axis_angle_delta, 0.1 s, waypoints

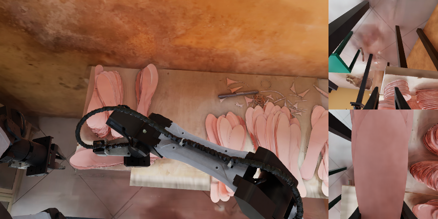R 217 145 46, -5 34 -94, 99 11 -1, 41. L 185 343 40, -2 -37 -93, 99 10 -5, 24. Camera 47 37 815, 38 2 -92, 5 -100 0

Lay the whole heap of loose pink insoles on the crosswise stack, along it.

right position: 0.2 -0.6 -0.1; rotation: 0.92 0.37 -0.12 1.6; gripper: 6.2
left position: 1.3 -2.0 0.0; rotation: 0.35 -0.87 0.34 3.0
